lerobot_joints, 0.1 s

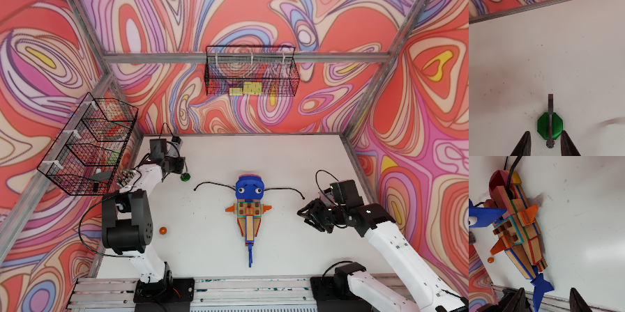R joints 13 53 45 -52 -25 52, 200 -182 156, 32 52 -79, -42 -67 -61, 40. L joints 4 100 69 -17 12 15, 468 301 126, 66 -17 -73, -26 -97 -1, 27. Camera -116 69 891, 63 -1 -78, -1 -100 0
{"right_j1.pos": 13.5, "right_j2.pos": 53.4, "right_j3.pos": 44.5, "right_j4.pos": -52.3, "right_j5.pos": -25.1, "right_j6.pos": 51.8, "right_grip.pos": 43, "left_j1.pos": 3.7, "left_j2.pos": 100.1, "left_j3.pos": 68.9, "left_j4.pos": -16.9, "left_j5.pos": 11.9, "left_j6.pos": 14.7, "left_grip.pos": 30}

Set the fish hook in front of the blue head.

{"right_j1.pos": 13.5, "right_j2.pos": 53.4, "right_j3.pos": 44.5, "right_j4.pos": -52.3, "right_j5.pos": -25.1, "right_j6.pos": 51.8, "right_grip.pos": 43, "left_j1.pos": 3.9, "left_j2.pos": 99.6, "left_j3.pos": 68.3, "left_j4.pos": -15.3, "left_j5.pos": 13.7, "left_j6.pos": 14.6, "left_grip.pos": 29}
